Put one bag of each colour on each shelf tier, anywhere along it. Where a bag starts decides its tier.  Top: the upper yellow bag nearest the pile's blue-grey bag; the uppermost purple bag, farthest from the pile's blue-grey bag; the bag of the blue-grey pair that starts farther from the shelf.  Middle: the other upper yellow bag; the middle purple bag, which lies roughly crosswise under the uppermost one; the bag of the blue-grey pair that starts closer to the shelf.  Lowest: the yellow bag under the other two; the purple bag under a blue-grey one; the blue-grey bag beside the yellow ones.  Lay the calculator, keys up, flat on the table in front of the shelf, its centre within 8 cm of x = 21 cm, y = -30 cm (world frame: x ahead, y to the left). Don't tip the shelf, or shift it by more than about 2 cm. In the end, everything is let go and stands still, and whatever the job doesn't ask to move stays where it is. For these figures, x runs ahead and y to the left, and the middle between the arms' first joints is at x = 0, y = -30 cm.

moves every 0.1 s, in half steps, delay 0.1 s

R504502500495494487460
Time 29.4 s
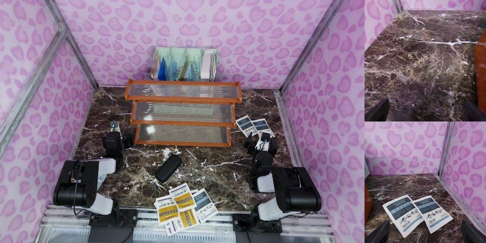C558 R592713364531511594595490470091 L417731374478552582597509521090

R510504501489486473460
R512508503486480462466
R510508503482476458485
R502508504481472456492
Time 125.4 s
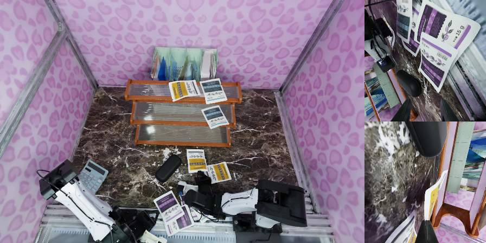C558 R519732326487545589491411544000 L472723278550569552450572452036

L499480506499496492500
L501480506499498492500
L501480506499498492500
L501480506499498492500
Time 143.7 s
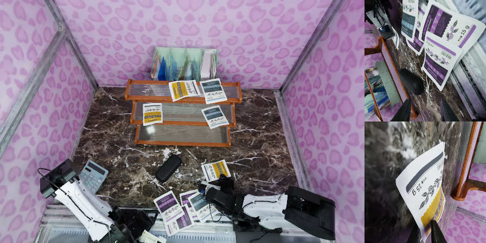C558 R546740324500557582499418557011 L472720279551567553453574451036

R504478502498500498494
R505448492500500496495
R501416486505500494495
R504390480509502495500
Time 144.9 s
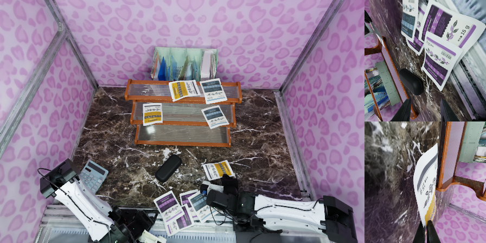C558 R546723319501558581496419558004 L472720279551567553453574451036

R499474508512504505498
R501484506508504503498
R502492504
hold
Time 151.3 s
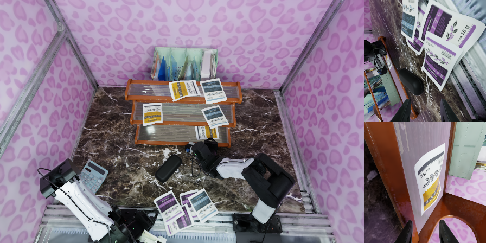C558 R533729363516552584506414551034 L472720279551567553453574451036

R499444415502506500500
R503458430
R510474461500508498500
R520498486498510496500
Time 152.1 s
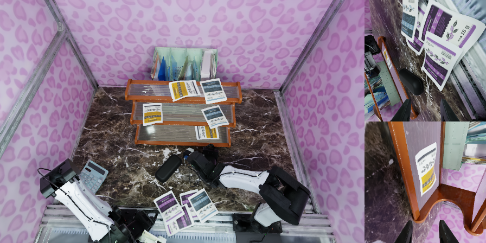C558 R533723352518551584507414551034 L472720279551567553453574451036

R500492504
R498492504
R496492504
R494492503
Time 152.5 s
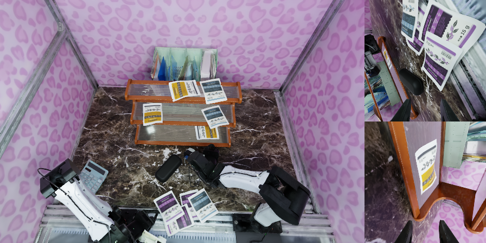C558 R533723352519551584507414551034 L472720279551567553453574451036

R496494504
R498496502
hold
hold
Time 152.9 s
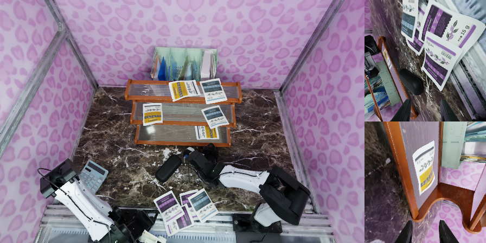C558 R532722352519551584508414550034 L472720279551567553453574451036

L503530506496500502500
L505560513493500505500
L506582517491502507500
L511586513489504507500
L518576502487506505500
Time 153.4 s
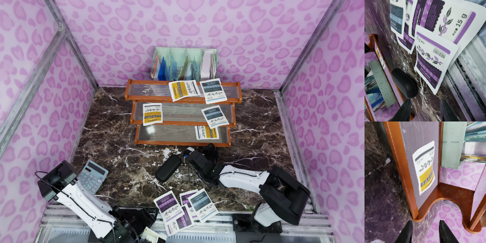C558 R532722352519551584508414550034 L471729282547570554451572450036

L521564496488506501500
L521542490490506499500
L517532492492504497500
L517528494494504497500
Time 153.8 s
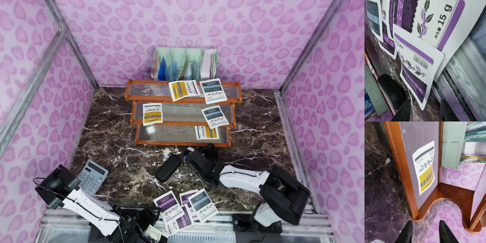C558 R532722352519551584508414550034 L473738283546573550448568449036

L516524504494502497500
L517518512
L519512510
L519508508
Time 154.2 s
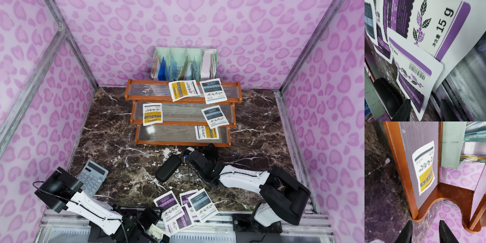C558 R532722352519551584508414550034 L474741285546573550449568448036

L517506508
L515506510
L515506510
L511506507
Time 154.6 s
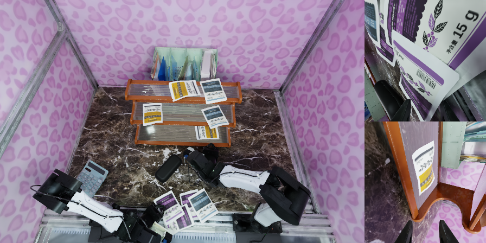C558 R532722352519551584508414550034 L477741286547573549449568447036

L508506505
L504508500
L502506500
L500506500
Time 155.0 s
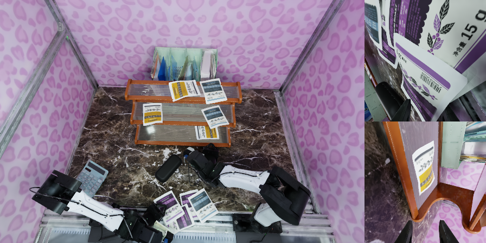C558 R532722352519551584508414550034 L478741287547573549448568448036

L500506500
L500506500
L500504500
L498504500
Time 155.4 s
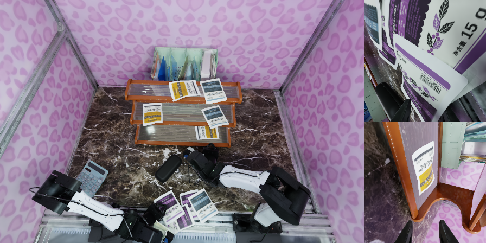C558 R532722352518551584508414550034 L478741287548573549449568448036

L498504500
L496504500
L496504500
L498498500500500502465
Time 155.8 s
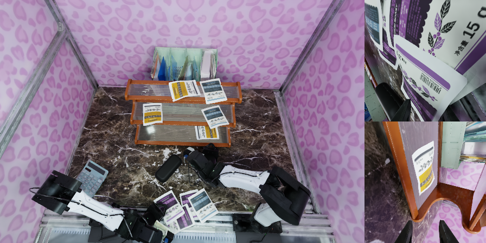C558 R532722352518551584508414550034 L479741287548573549449568448036

L498494502500500502465
L502482504500500500485
L494484501497502508489
L485458492503502506491
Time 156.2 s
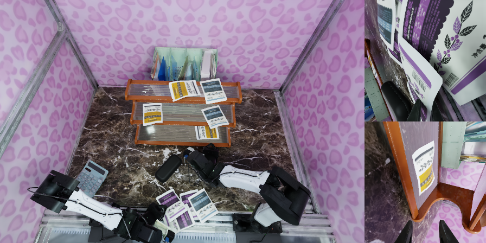C558 R532722352519551584508414550034 L480737288552569550454572448009

L477432486510502503492
L468414482514502499494
L467396490519496494500
L475416507519492492500
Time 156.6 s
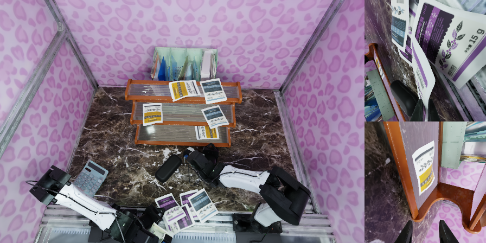C558 R532722352519551584508414550034 L479729284554569548451572451005

L482444520517488494500
L485470527515490496496
L494474519511492495496
L501474512509494493496
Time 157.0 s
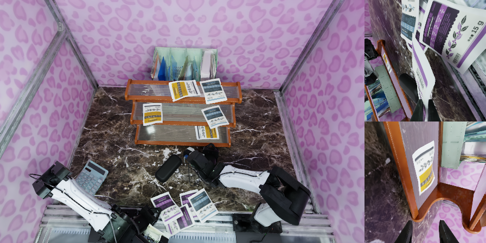C558 R532722352519551584508414550034 L476724284553567552452574453005

L503474510509496493496
L505476507507496493496
L506482503503498494496
L504490500
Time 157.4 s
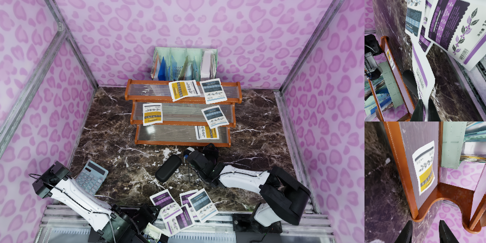C558 R532722352519551584508414550034 L476721285553565555455576454005

L502496498
hold
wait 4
L484460516502490498496
L466420533504478498496
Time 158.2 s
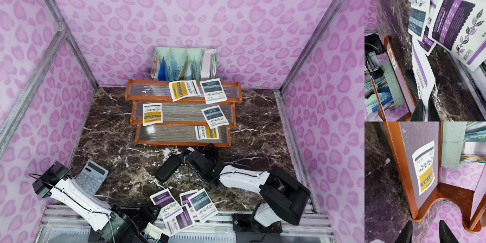C558 R532722352519551584508414550034 L476720286553564556456577454005

L458388556506466497496
L450384577510460501496
L453398602513458507496
L462406615515458512496
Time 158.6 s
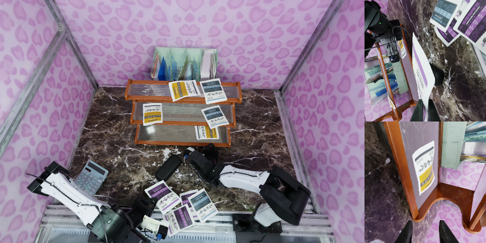C558 R532722352519551584508414550034 L473702292548561562468579447005

L476410614515464512496
L491410606515470514496
L503412601513476513496
L514412598509478511496
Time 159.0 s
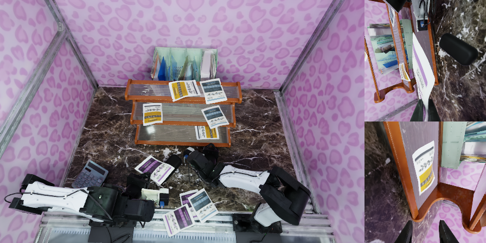C558 R532722352519551584508414550034 L467682313526557578485582445005

L522414597505478507496
L526414597504478504496
L526414597504478500496
L524414599504478500496
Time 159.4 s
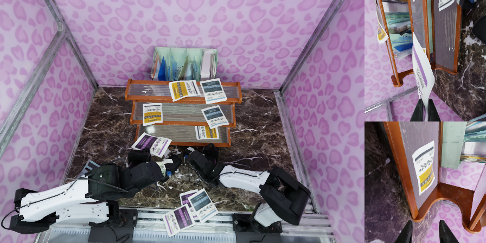C558 R532722352519551584508414550034 L468668328511554583491584446005

L521420603504476498496
L515422608504474496496
L507456603502476498496
L502488597500480500496
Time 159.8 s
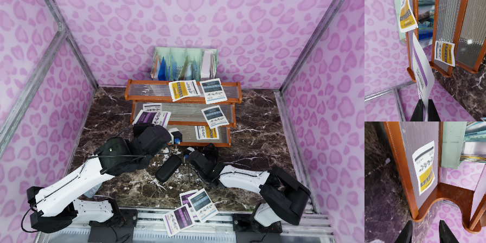C558 R532722352519551584508414550034 L470654345496551586502586449005

L498508590498484500496
L507506565500492496496
L513504570501500494496
L514508578501504492496
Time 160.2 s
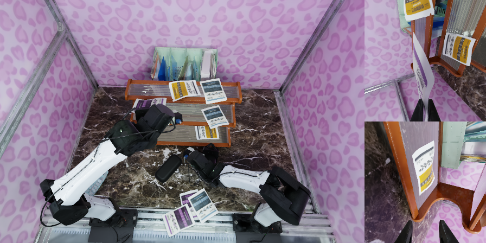C558 R532722352519551584508414550034 L467654358484551585505586449005

L511508586501504492496
L516512592503508492496
L520512593503510492496
L521508591503510492496
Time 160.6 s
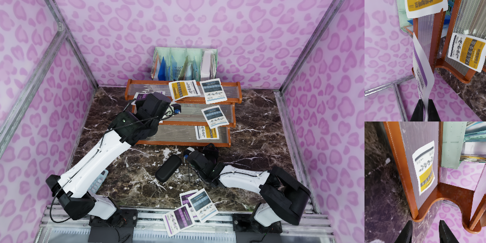C558 R532722352519551584508414550034 L465656370483552584506585448005

L521510583503510492496
L523510571505510492496
L518510560505510492496
L517508552505508490496
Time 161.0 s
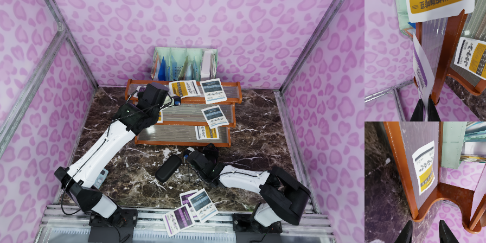C558 R532722352518551584508414550034 L465658379483552584505585448005

L516506542505508492496
L516508538505506492496
L516510534505506492496
L512514536503506492496
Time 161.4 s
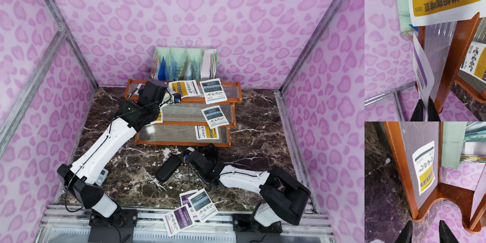C558 R532722352518551584508414550034 L466659383485551584505586449005

L512518536503506494496
L511522533501504494496
L513524532500504496496
L511524527500504496496
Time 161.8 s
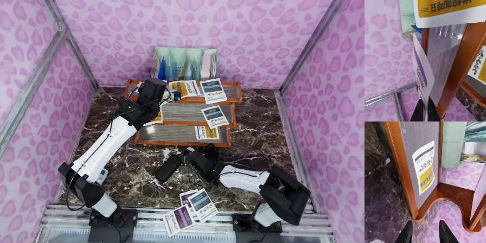C558 R532722352518551584508414550034 L466659385485551585506586450005

L512520523500506496496
L510518519500506496496
L510518519500504496496
L508518517498504496496
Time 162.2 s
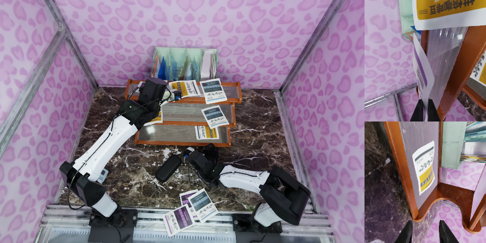C558 R532722352518551584508414550034 L466660386485550585506586450005

L508516517498504496496
L508516515
L507512511
L506506505
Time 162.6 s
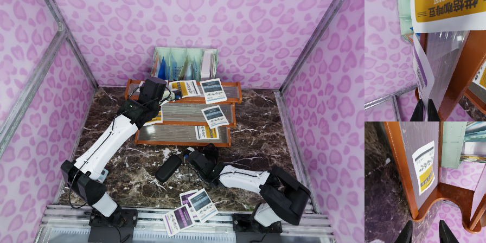C558 R532722352518551584508414550034 L467662388487551585506586449005

hold
hold
hold
hold
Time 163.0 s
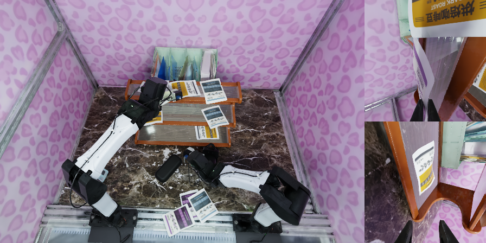C558 R532722352518551584508414550034 L467662388488551585506586449005

L500504480500500500532
L500510462500500500532
L503498434502500500522
L503468418506498497500
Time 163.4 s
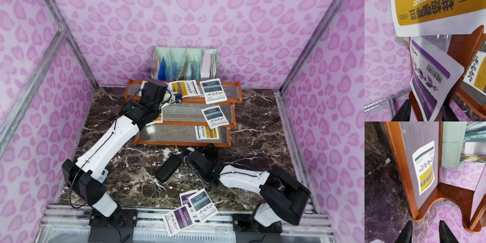C558 R532722352518551584508414550034 L467666387488553584505585447036

L500462426504498496500
L493446411502494498500
L490440390500492502500
L492450409500494502500
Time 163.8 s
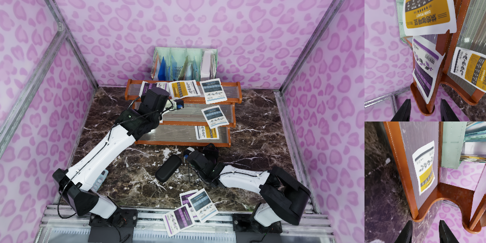C558 R532722352518551584508414550034 L471660374490552585505586449036

L482458438502494500500
L469476471502490500500
L474486483500490502500
L479486488500492502500
